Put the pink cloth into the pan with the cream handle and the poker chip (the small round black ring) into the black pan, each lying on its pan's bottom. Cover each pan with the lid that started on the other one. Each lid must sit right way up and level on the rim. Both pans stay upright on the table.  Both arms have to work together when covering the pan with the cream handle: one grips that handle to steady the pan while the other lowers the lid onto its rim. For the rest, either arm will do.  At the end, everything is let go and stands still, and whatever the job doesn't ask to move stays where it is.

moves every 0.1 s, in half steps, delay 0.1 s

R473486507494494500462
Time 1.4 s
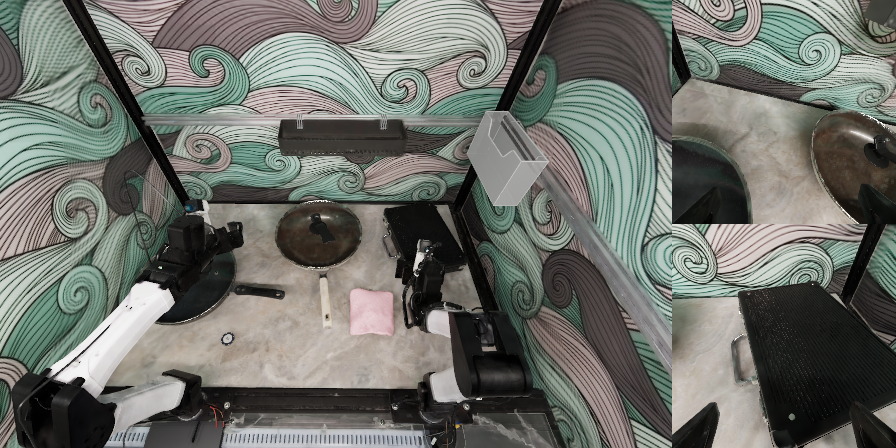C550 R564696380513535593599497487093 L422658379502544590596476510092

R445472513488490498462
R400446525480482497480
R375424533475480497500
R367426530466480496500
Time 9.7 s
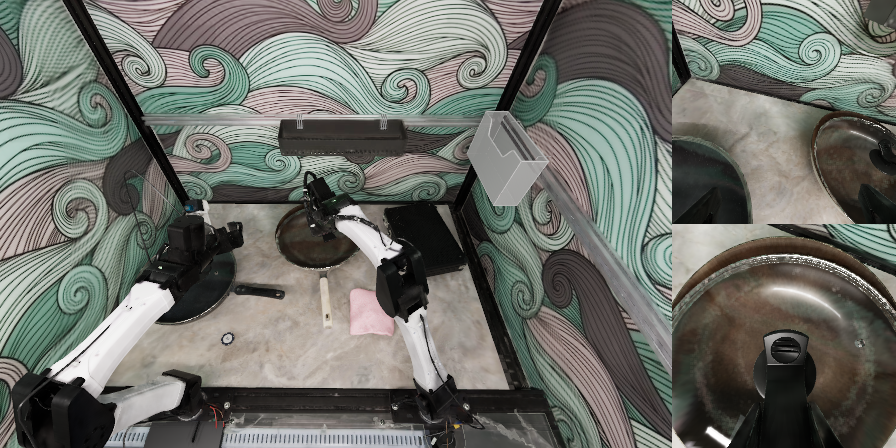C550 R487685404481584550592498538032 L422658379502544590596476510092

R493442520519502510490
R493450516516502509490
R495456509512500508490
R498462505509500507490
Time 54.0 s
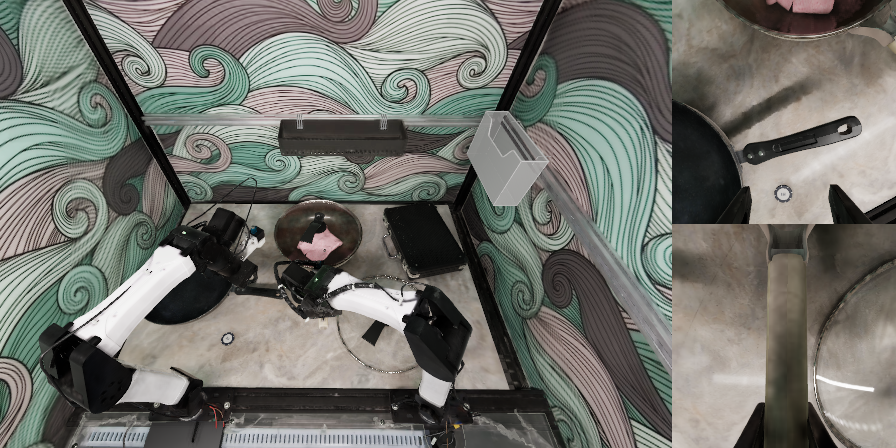C550 R491701339498596529600499509026 L436680348514595527584503445052

L425586405485530506500
L426590401483530507500
L427590398483532507500
L439578412485530506500
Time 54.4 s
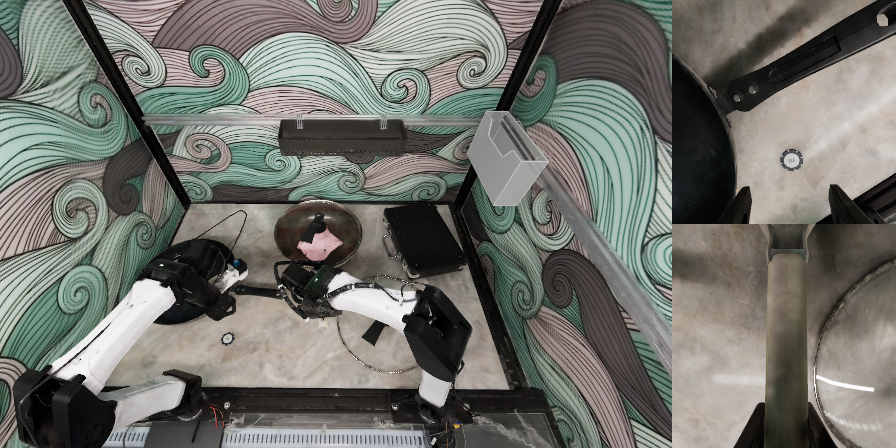C550 R491701339498596529600499509026 L422694332512598518578502437052

L451564425487528505500
L477540453490522502500
L493524471491518499500
L504512483492512497500
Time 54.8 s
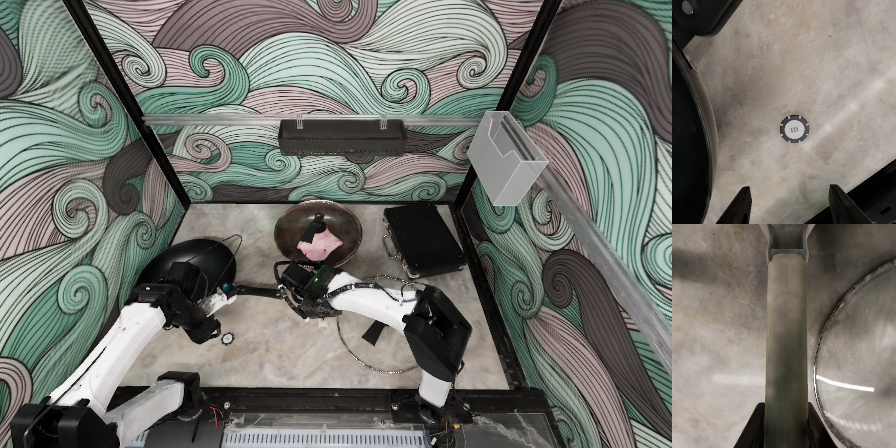C550 R491701339498596529600499509026 L416701325510598515572503430052

L505510485492506497500
L502510484492504497500
L502510484492502497500
L503510486492502497500
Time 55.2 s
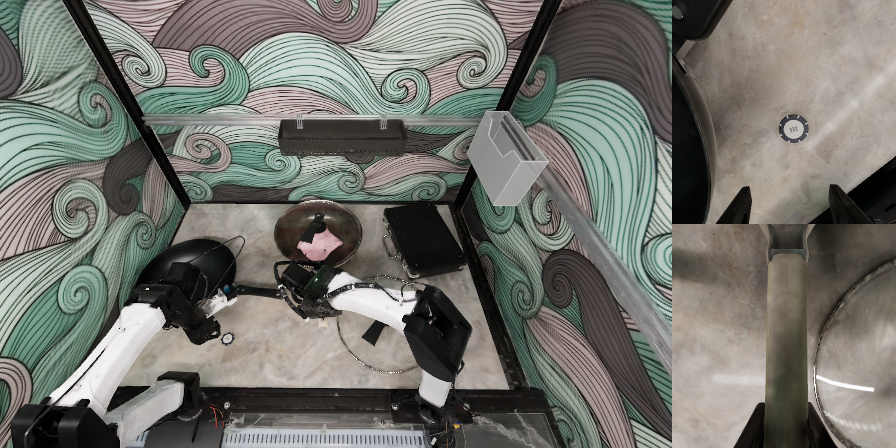C550 R491701339498596529600499509026 L416701324511598515570503428052

L503508490493500499500
L501504493
L500504496
L500502496
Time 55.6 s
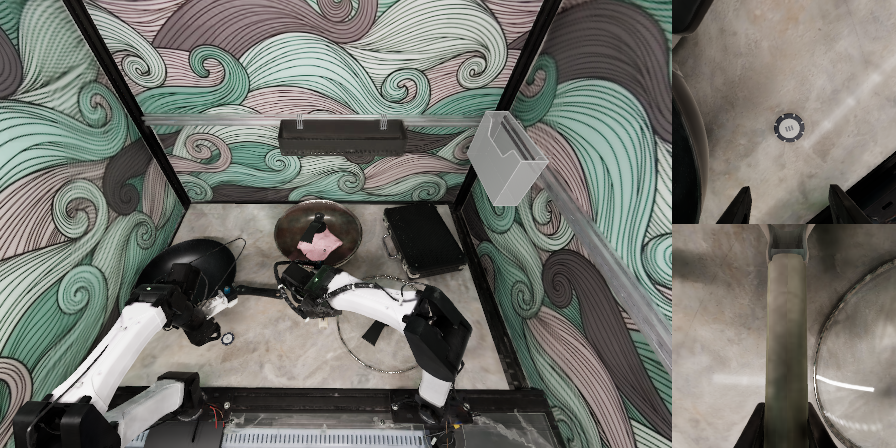C550 R491701339498596529600499509026 L416702323512599512569500428052

hold
hold
hold
hold
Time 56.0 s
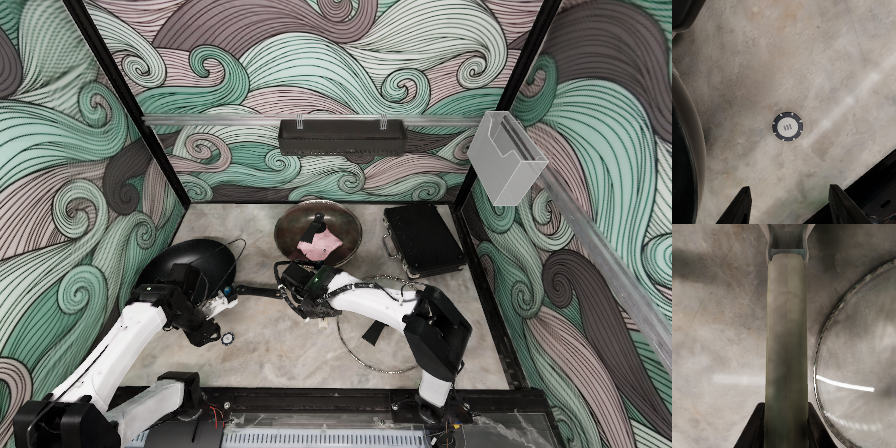C550 R491701339498596529600499509026 L416702323512599512570500428052

hold
L503518503500504500500
L506536504500506500500
L510562509502510499500
L513566516506512500500
L512550523510512498500
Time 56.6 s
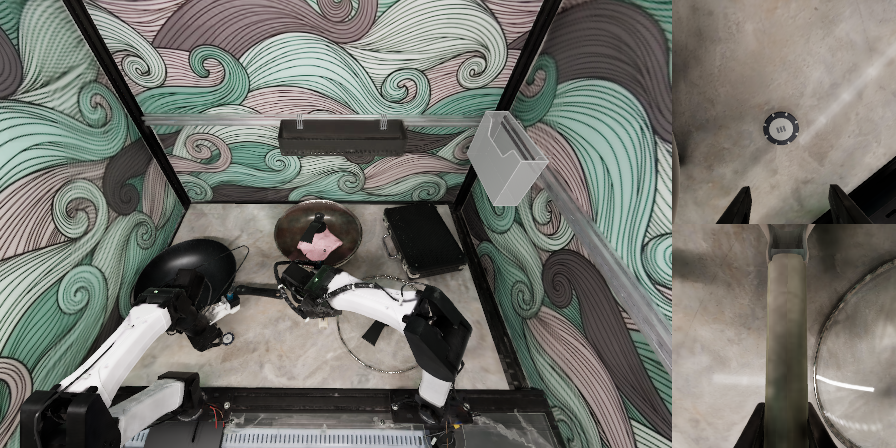C550 R491701339498596529600499509026 L417711320512599506568496427052

L511538532513510499500
L510532535513508499500
L511534528511506500500
L507526523511504500500
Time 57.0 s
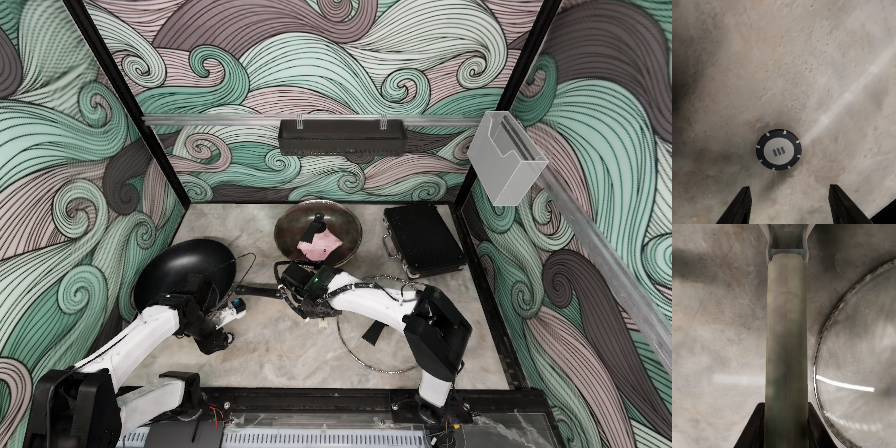C550 R491701339498596529600499509026 L418718322513599507566497425052

L505518524511504500500
L505514524511502500500
L506516519506502500500
L504512516506502500500
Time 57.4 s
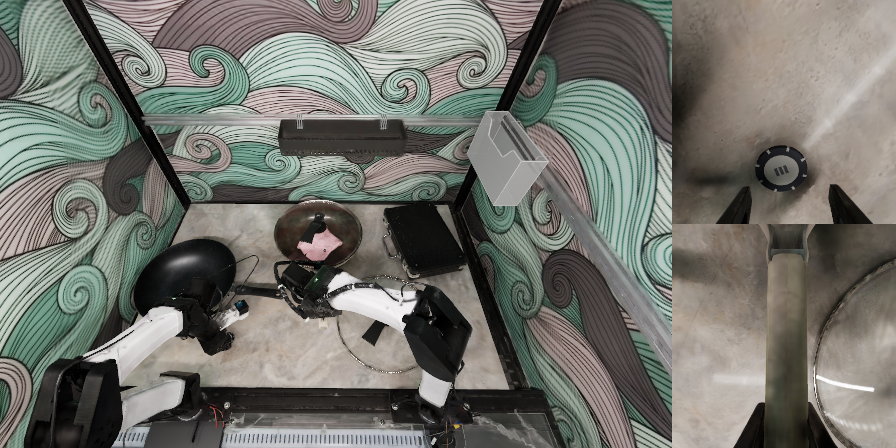C550 R491701339498596529600499509026 L418722323513599509565498424052

L503512514
L503512514506500500500
L503516514
L503510514
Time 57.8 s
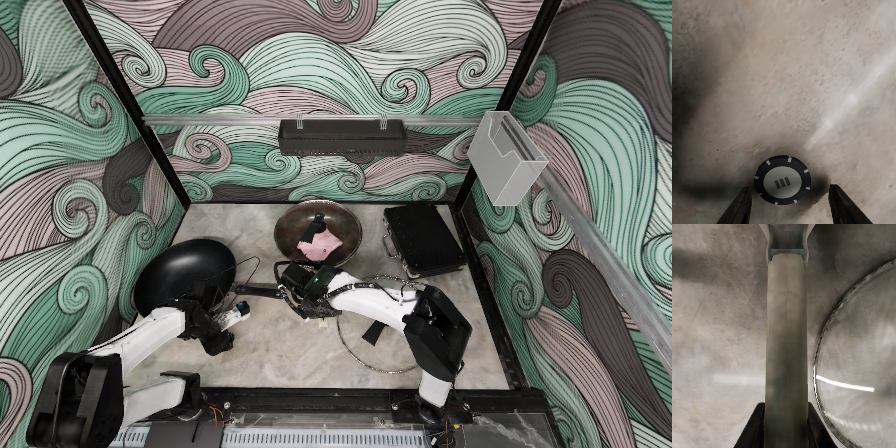C550 R491701339498596529600499509026 L419724324513599509565498424052

L503504514
L504502511
L504502509
L504502509
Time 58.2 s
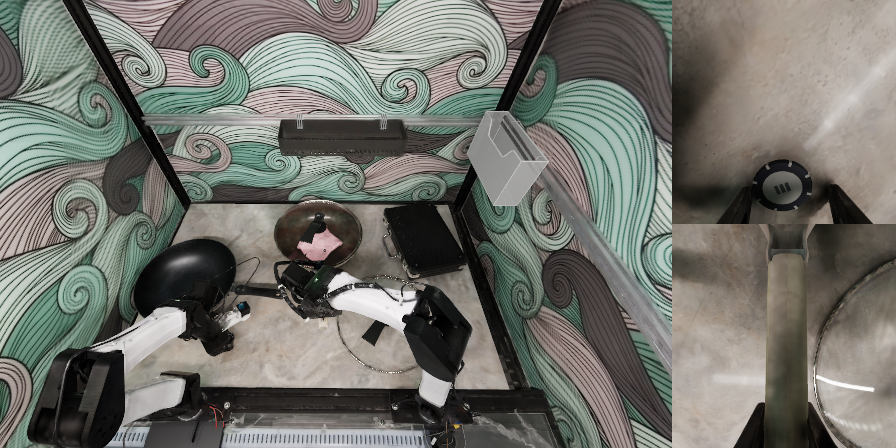C550 R491701339498596529600499509026 L419724324513599509566498425052

L502502510
L502502510
L504502509
L504502509
L502502510
L502502510
L504502509
L504502509
L504504516
L506504521
L509504527
L509504527506504500500
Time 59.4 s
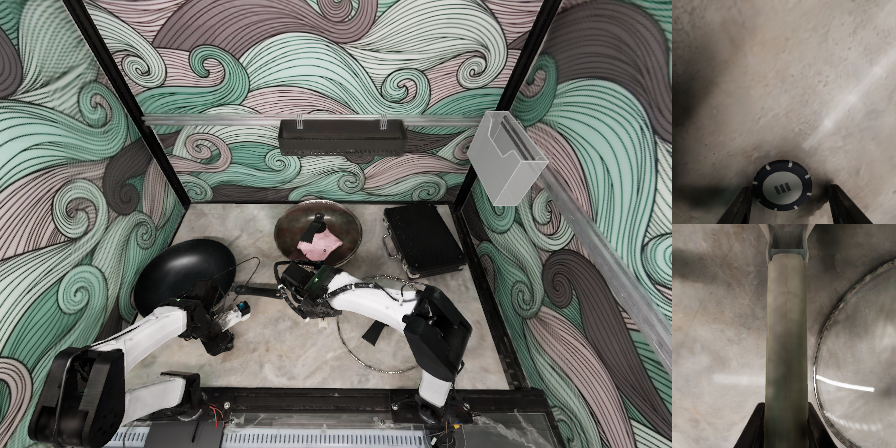C550 R491701339498596529600499509026 L419724324512599507566497425052

L509504527508504499500
L509504527510504498500
L508504525510504498500
L508504525510504498500
L508504525510504498500
L509504527510504498500
L509504527510504498500
L509504527510504498500
L509504527510504498500
L509504527510504498500
L508504525510504498500
L508504525512504497500
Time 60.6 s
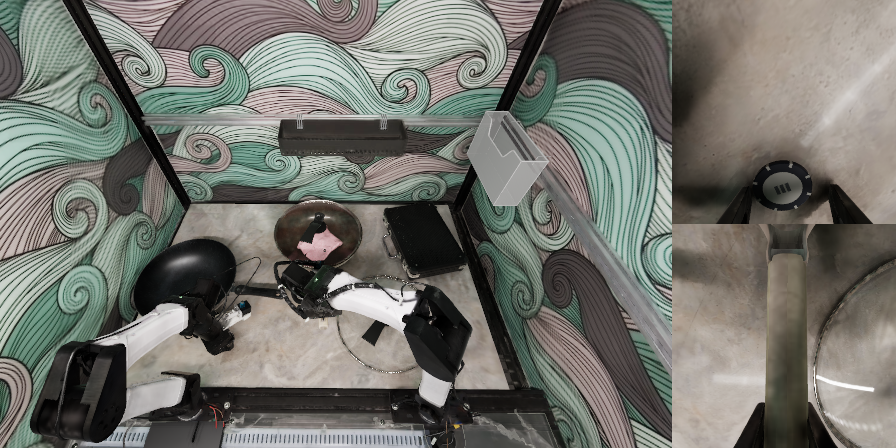C550 R491701339498596529600499509026 L419724324512599506566497425052

L508504525512504497500
L510506530512504497500
L510506537512504497500
L513508542512504497500
L513506542512504497500
L513506542514504497500
L512506540516504496500
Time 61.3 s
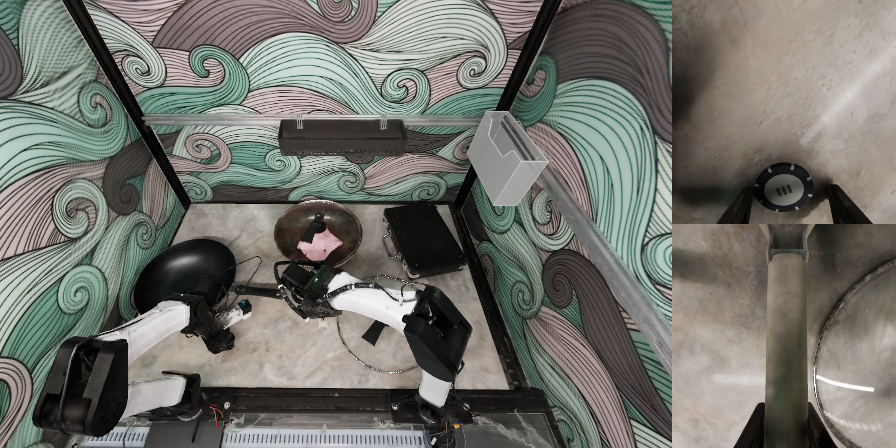C550 R491701339498596529600499509026 L419724324511599504567495426052

L511508539516506496500
L511508539516506496500
L511508539516506496500
L511506539517506495500
L511506539517506495500
L511508539516506496500
L511508539516506496500
L511508539516506496500
L511506539517506495500
L511508539517506495500
L513510544516506496500
L515512548516506496500
L516510552517506495500
L515508552519506494500
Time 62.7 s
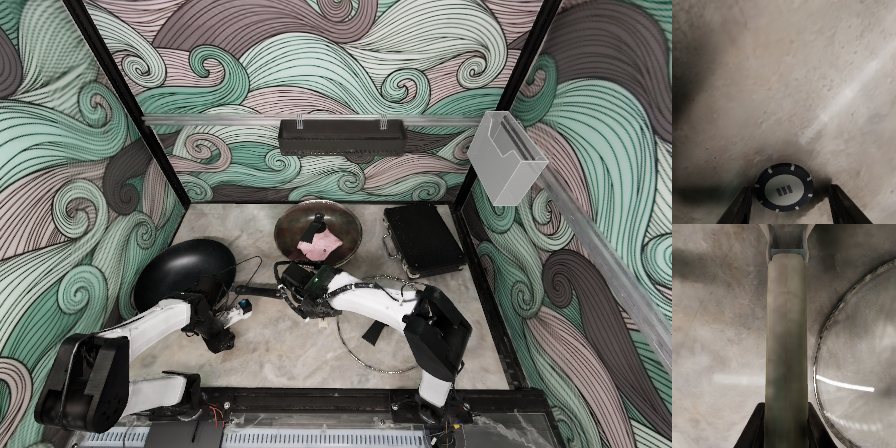C550 R491701339498596529600499509026 L419724324511599502567495426052

L514510550522506496500
L516510550522506496500
L516510550522506496500
L514510550521506494500
L516510550521506494500
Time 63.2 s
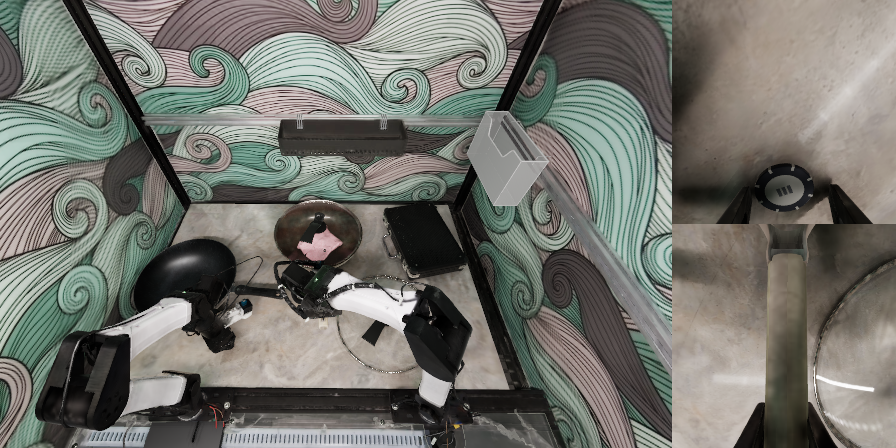C550 R491701339498596529600499509026 L419724324510599502567495426052

L516508550521506494500
L516508552521506494500
L516508550521506494500
L515508552521506494500
L516510550521506494500
L516508550521506494500
L516508550521506494500
L500500500500500500500
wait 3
L501498504504504500500
L502492506508506499500
L502492510513508499500
L503494514517510500500
L503498514513510499500
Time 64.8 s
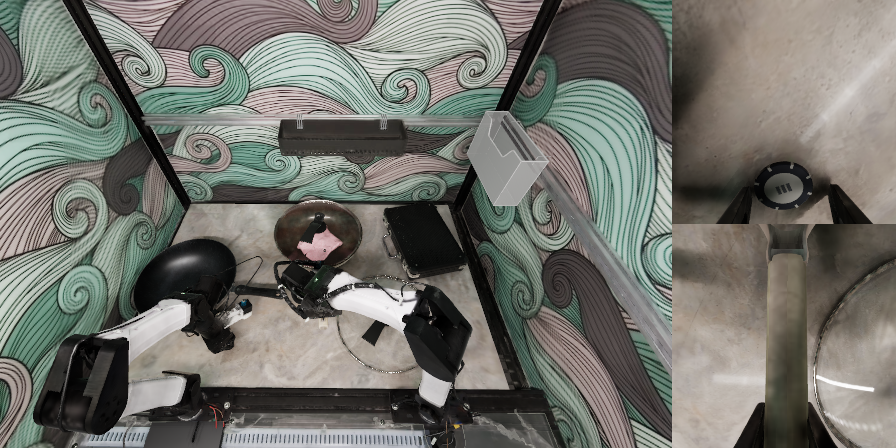C550 R491701339498596529600499509026 L419724324510599505566497425052

L503502514511508500500
L503504514508506499500
L503506512506506500500
L502504510504506500500
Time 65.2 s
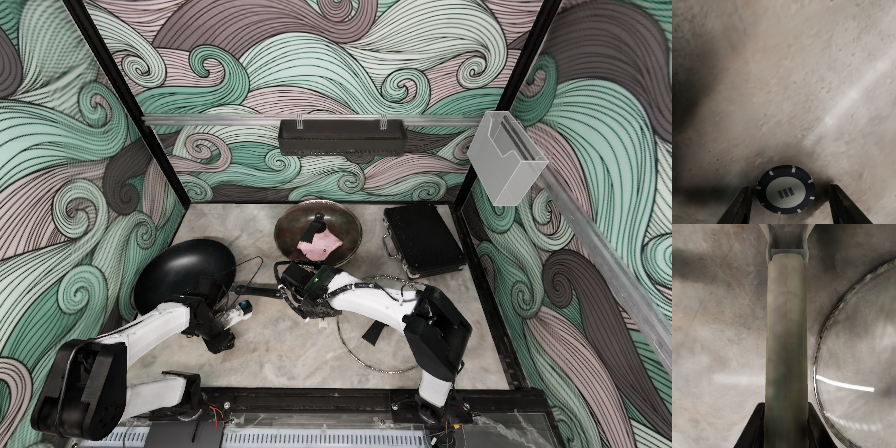C550 R491701339498596529600499509026 L419725325511599507565498424052

L501504508504506500500
L501504508504506500500
L503504507504506500500
L501504508504506500500
L501504508
L501504508
L501504508
L503504507
L503504507
L501504508
L501504508
L503504507
L501504508504504500479
L501504508504504500479
L502502506502504499489
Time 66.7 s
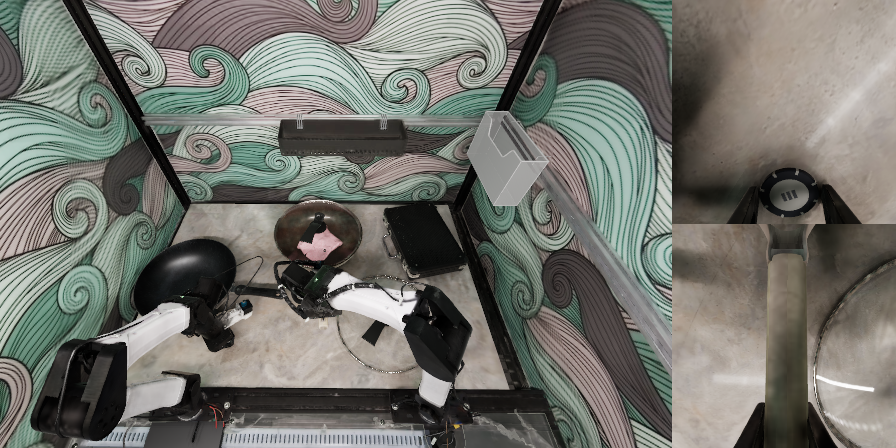C550 R491701339498596529600499509026 L419725325510599508565500424038

L503502501500504500494
L502502499500504500494
L502502499500502500494
L503502501500502500504
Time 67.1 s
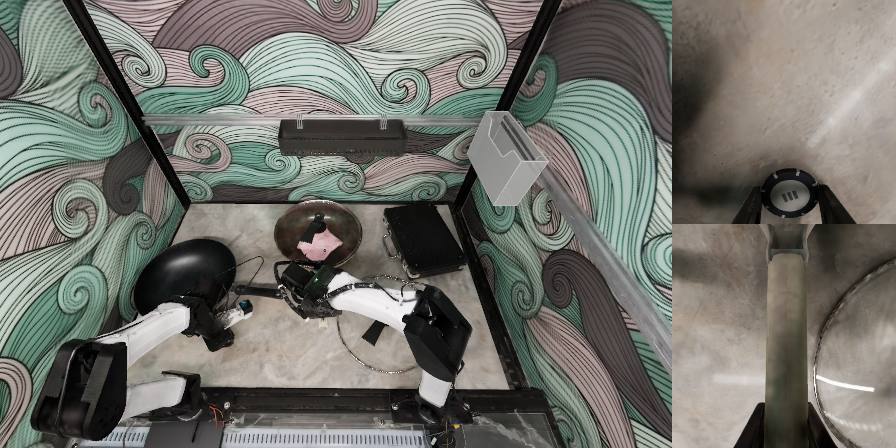C550 R491701339498596529600499509026 L419725325510599508564500423038

hold
hold
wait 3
R500500500500500500529 L502480495
R500500500500500500529 L502456488
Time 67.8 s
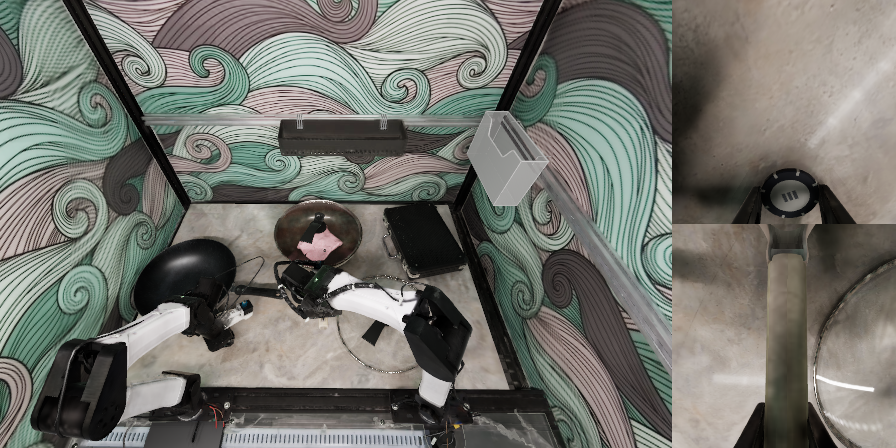C550 R491701339498596529600499509029 L419725326510599508563500423038

R500500500500500500525 L503428486
L503402486
L501408487
R500476496 L500402472
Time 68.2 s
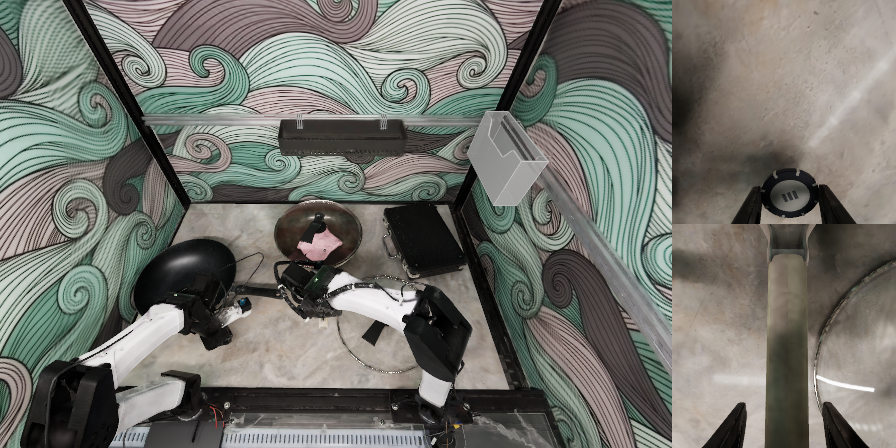C550 R490701340498596530600499509054 L420714325511599512562503421038

R501450491 L498396462492496501500
R510408487 L488390475494488500500
R522374485 L476392488496480500500
R552386484503502503500 L459430506494472500500
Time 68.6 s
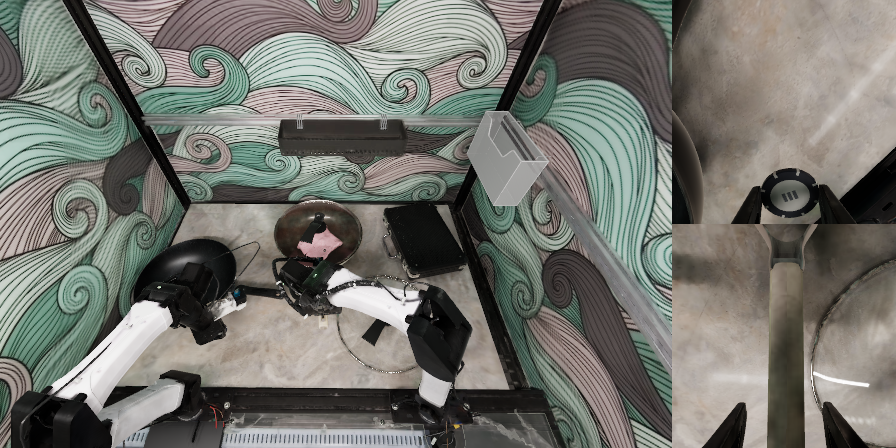C550 R490693340498595530600499509054 L420699324511599512563502422038

R580408485504502500500 L449464523492466501500
R600438486503500497500 L446488537494464500500
R581466491502500495500 L461490531498476501500
R577474493502498495500 L460482544506476500500
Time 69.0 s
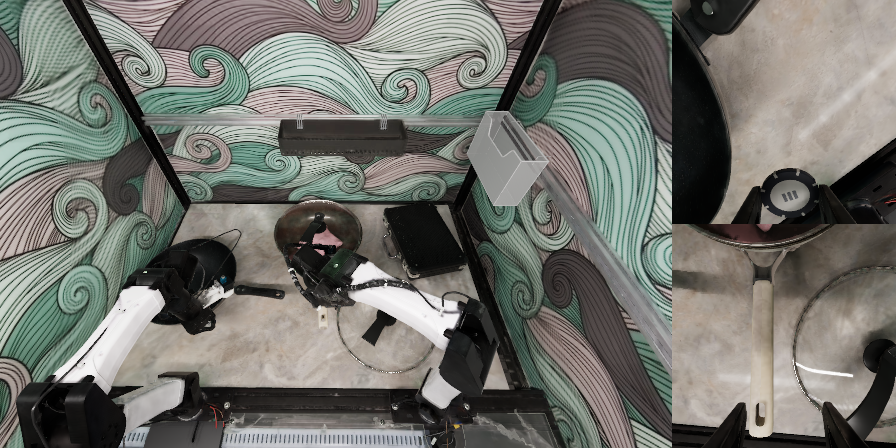C550 R501681338497595532600501507054 L412697327509599506575497434038

R578472495505496496500 L456480557509474501500
R589464497507496497500 L448482568509468501500
R572466497506498498500 L460484557510476503500
R571466495506496498500 L458482556510474503500
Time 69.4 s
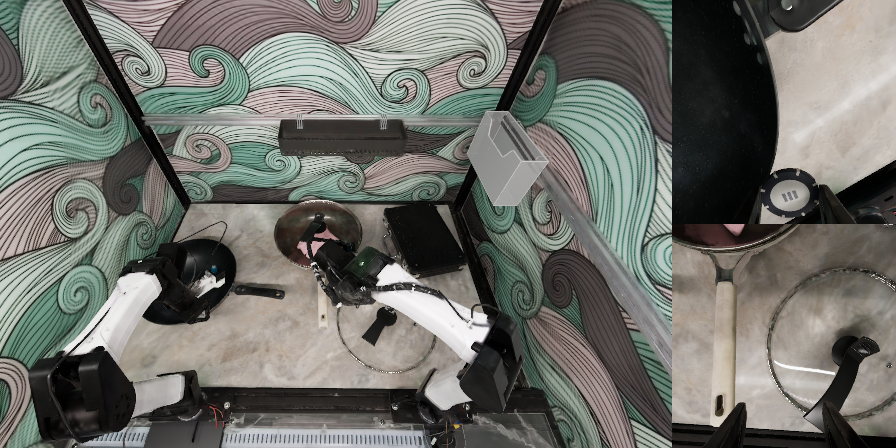C550 R513677339497594534600501506054 L406698334509599507582497443038

R576470495506496498500 L452482558510468503500
R588470495506494498500 L441482569508462503500
R571470493506496498500 L453484555508470503500
R566470493506492498500 L451482556508470503500
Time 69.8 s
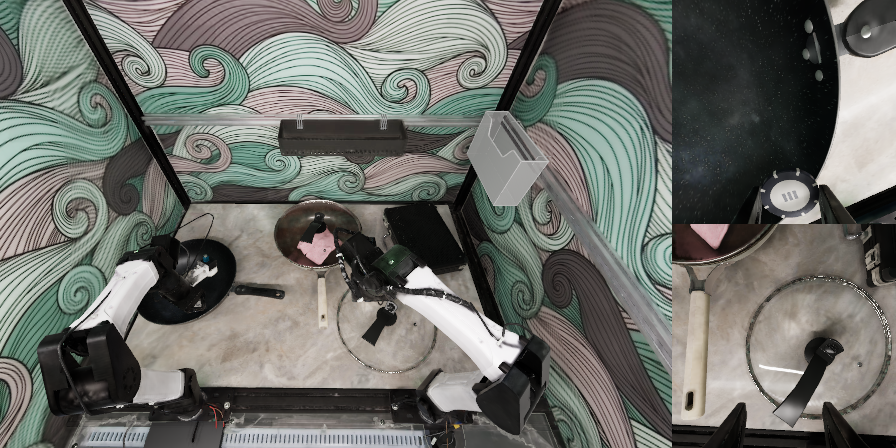C550 R525672340498593538600501504054 L400699342508599509589497454038

R568474492504492499500 L447482556509466505500
R581472493504494499500 L438482566507460506500
R563474492504494499500 L448484553507468506500
R558474490504490499500 L447492551507468506500
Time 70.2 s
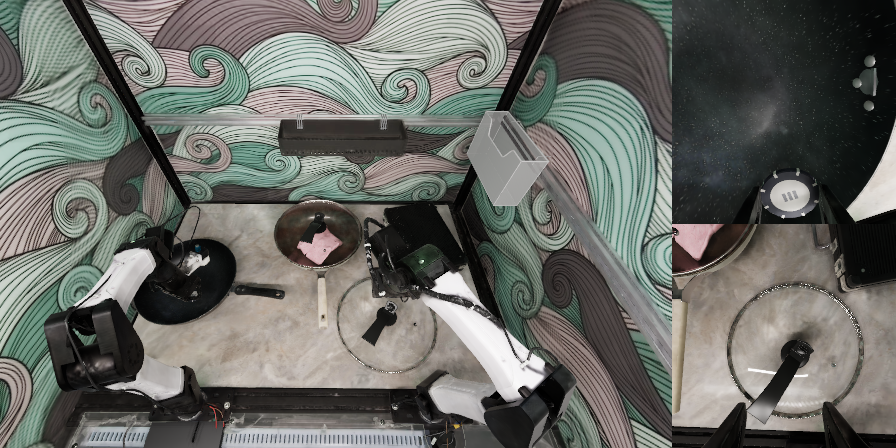C550 R537668340499592540600500502054 L394699350507599510594497467038

R563474490504488499500 L445500552505468507500
R577468493506492500500 L437506562505464507500
R559470491507490501500 L446502554505470507500
R553468492507488501500 L455514544507476506500
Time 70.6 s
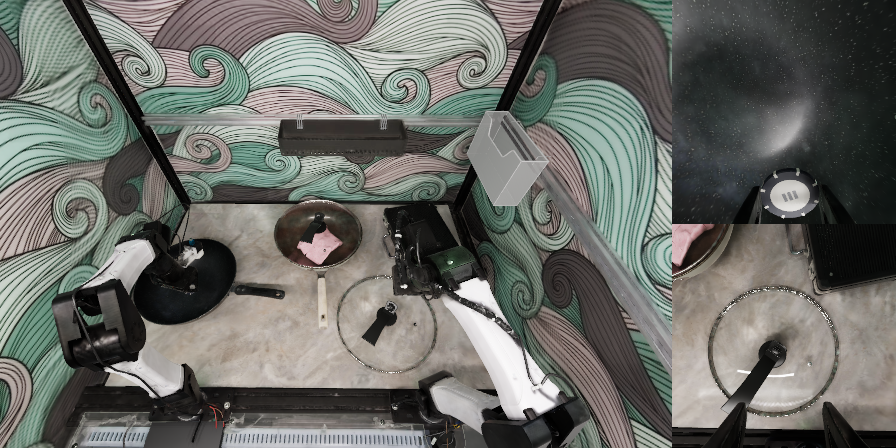C550 R549665340500591541600499501054 L388703357506599510598496478038

R556466495507486501500 L463528536507482506500
R568458498510488503500 L466544538505484507500
R549458498512488502500 L470538527505486507500
R542458496512484502500 L473536519503488507500
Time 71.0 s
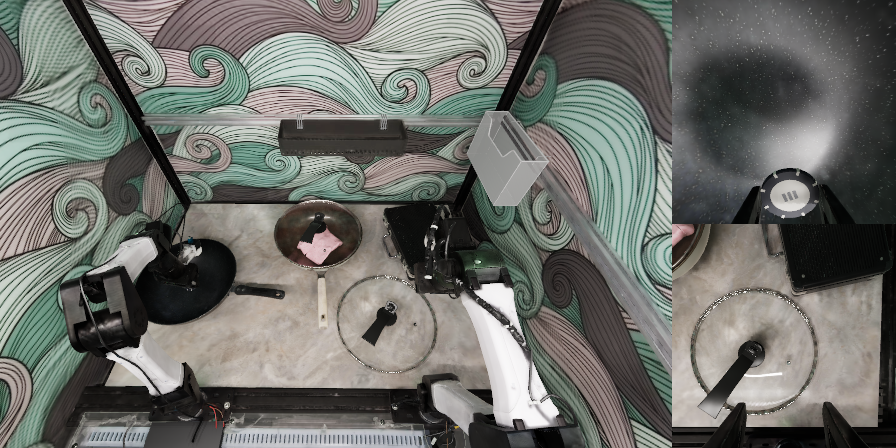C550 R561662341501591542600499499054 L386710362505599511598497483038

R537460496512482502500 L476528516505490507500
R546460497512486502500 L476528516505492507500
R539464500509486501500 L478526511502492506500
R522472500507484501500 L478518511502492506500
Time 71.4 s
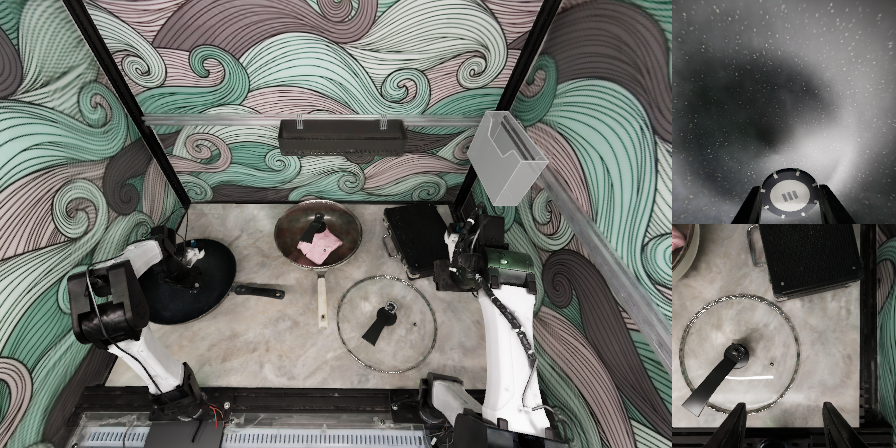C550 R570658340500589545600499500054 L385716364505599512599497483038

R514478503507486501500 L480514508502492506500
R511478500507488501500 L480512504502492506500
R511476500507490501500 L481512501500492504500
R509476501507492501500 L481510501500492504500
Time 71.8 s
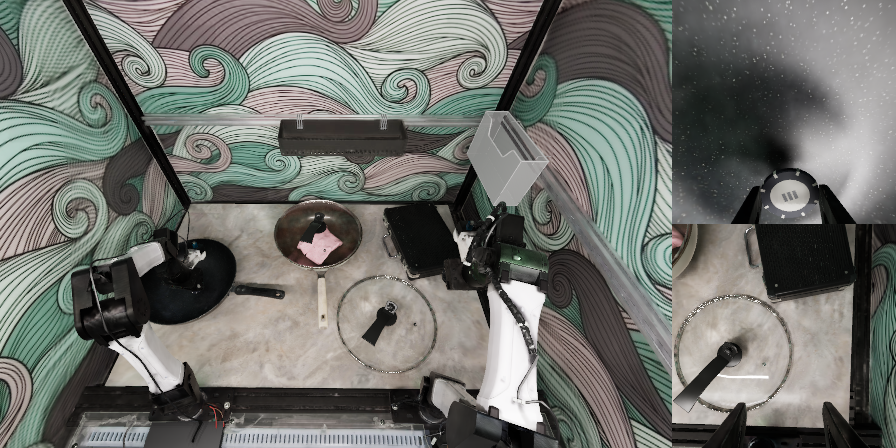C550 R574657340499589545600500503054 L385719364505599513599497483038

R507478501507492501500 L481510501500492504500
R505480502507492501500 L482510499500492504500
R507478501507494501500 L482510499500492504500
R503480501507494501500 L482508499500492504500
